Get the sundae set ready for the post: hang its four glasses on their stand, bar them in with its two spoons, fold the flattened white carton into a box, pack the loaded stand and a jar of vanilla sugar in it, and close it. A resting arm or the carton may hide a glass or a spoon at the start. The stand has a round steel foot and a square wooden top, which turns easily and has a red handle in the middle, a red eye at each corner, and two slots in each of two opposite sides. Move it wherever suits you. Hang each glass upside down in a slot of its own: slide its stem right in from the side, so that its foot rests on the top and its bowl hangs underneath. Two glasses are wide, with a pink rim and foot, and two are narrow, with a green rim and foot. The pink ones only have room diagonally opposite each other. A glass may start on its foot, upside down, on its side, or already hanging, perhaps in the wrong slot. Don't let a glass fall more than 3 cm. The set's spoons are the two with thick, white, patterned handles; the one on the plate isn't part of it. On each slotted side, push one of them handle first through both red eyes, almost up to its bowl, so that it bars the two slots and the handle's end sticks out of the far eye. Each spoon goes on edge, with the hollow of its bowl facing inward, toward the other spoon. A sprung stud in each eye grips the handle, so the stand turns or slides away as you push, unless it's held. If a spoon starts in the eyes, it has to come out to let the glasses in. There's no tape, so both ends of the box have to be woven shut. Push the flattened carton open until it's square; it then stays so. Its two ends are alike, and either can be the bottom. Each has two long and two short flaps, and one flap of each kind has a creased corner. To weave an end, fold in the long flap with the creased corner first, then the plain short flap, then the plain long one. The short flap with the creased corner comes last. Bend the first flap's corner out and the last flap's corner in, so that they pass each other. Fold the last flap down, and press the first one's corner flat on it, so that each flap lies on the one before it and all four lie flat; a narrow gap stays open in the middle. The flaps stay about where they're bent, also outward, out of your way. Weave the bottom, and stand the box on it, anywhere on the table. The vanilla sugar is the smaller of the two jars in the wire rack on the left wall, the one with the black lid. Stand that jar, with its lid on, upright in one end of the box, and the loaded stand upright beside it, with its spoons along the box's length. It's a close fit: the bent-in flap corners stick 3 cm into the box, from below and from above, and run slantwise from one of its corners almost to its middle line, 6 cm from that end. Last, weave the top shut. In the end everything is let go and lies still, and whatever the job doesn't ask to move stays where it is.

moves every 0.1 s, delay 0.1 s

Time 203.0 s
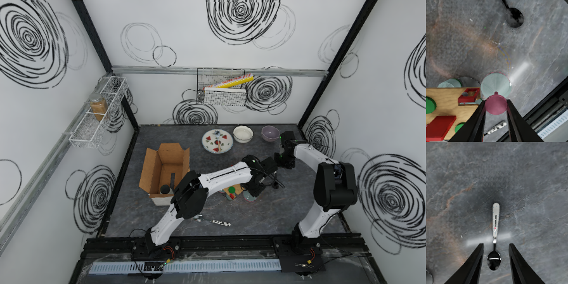C550 R595706380504597523598501481041 L550697341517598513565499424033

L495503499
L498504500
L500502501
L500502501
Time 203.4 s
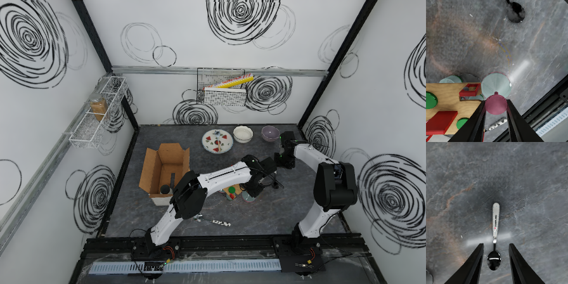C550 R595706380504597523598501481041 L549697340515598513565500424033

L501502501
L501502501
L501501501
L501501501
L501501501
L501501501
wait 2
L498501504
L495501507
L493502510
L492502510
L492501508500501501490
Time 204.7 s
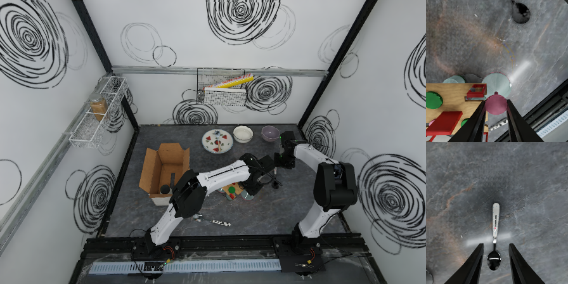C550 R595706380504597523598501481041 L547698343514598513566500425033

L492500507
L492499508500504500490
L490499509500506500490
L488498511500508500490
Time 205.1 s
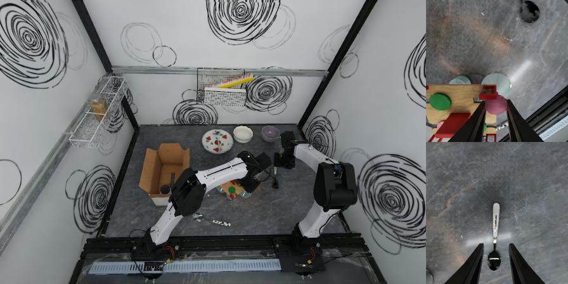C550 R595706380503597523598501481041 L544699346513598512565501424033

L488496511500510499490
L488495511500512498490
L489494510500513498490
L490497507501510499490
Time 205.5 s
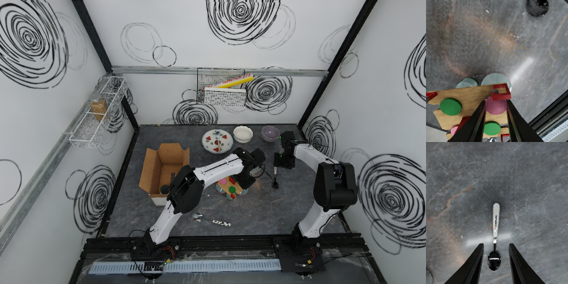C550 R595706380503597523598501481041 L540699351514598511559501419033

L493501505501507499490
L498501499500505498490
L499500497500504499490
L499500497
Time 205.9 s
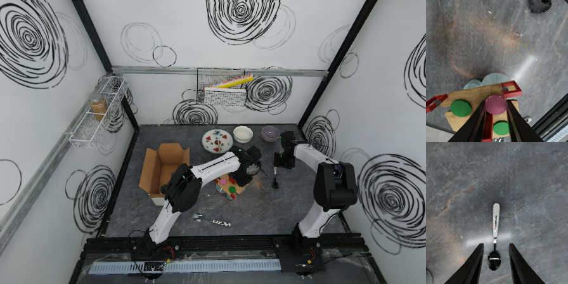C550 R595706380503597523598501481041 L539699353515598511555501417033

L499500497
L499500497
L498500497
L499500497
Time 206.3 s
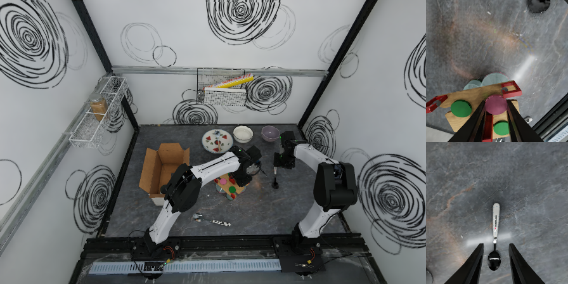C550 R595706380503597523598501481041 L539699353515598511554501416033

L499500497
L498500498
L498500498
L499500498
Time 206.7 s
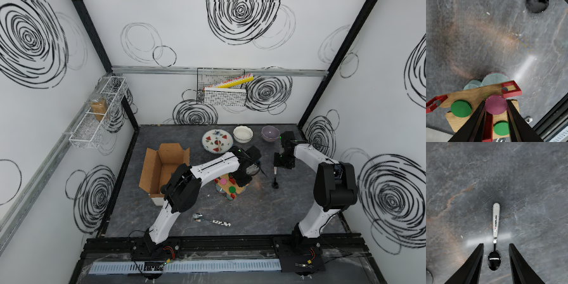C550 R595706380503597523598501481041 L539699353516598511553501415033

L499500498
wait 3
R500508501500501500500
R499516502500502500500
R499527504500503500495
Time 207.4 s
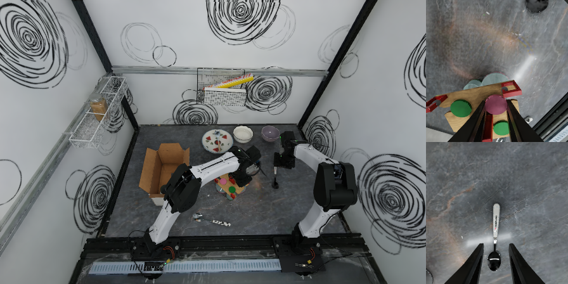C550 R595706381503597525598501481041 L539699352516598511553501415033

R499538502498503500495
R500540500497503500491
R500535500498502499493
R500525501
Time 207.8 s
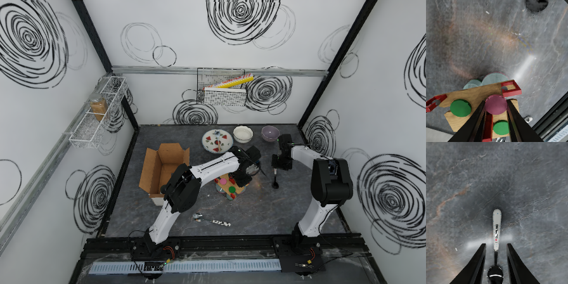C550 R595714383503597524598502480032 L538699352516598511553501415033

R500521500
R500516498
R501514495
R501512493497501499500
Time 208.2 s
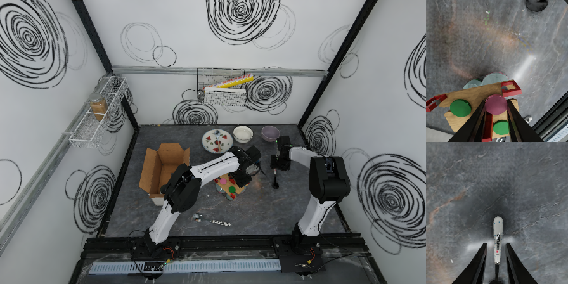C550 R595718385503596526598502479031 L538699352516598511553501415033

R501511491497501499500
R501511491497501499500
R501511490496501499500
R501509492497501499500
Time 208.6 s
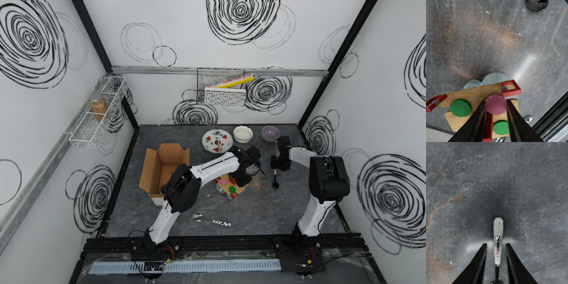C550 R595719385503597525598502479031 L538699352516598511553501415033

R500506495
R500503496
hold
hold
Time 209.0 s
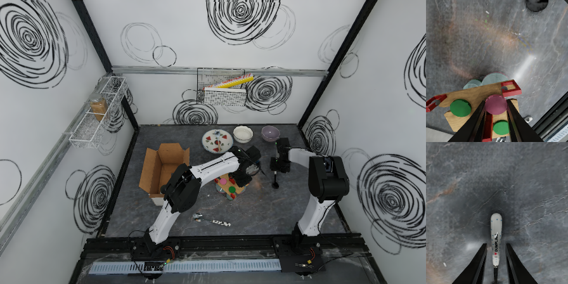C550 R595721383504597523598501478031 L538699352516598511553501415033

hold
hold
R500499500500500500494
R500499500500500500494
R500499500500500500488
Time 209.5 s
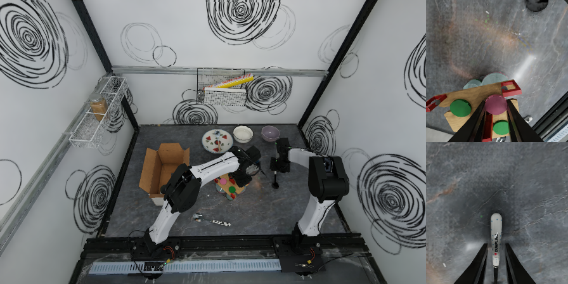C550 R595721383504597524598501478026 L538699352516598511553501415033

R500499500500500500488
R500499500500500500488
R500499500500500500491
R500499500500500500492
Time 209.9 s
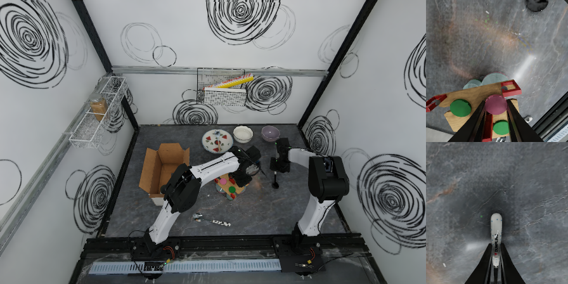C550 R595721383504597524598501478013 L538699352516598511553501415033

R500499500500500500493
R500499500500500500495
R500500500500500500504
hold
